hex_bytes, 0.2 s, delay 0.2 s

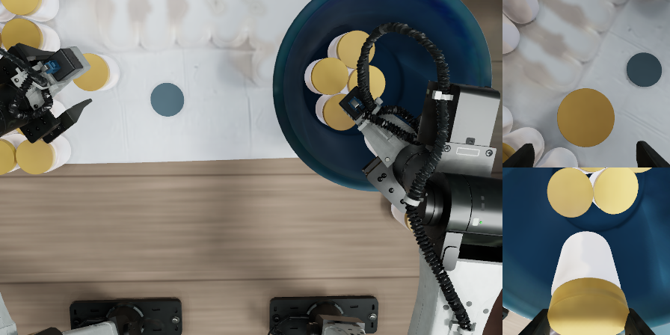R 219 635 -93, 11 99 6, 68 -12 72, 53. L -239 726 -4, 46 83 31, 55 1 -84, 75. Camera 855, 3 98 -18, 100 -3 0

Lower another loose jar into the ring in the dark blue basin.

7FA80C82080D7F47FF8C980080080080080080034D
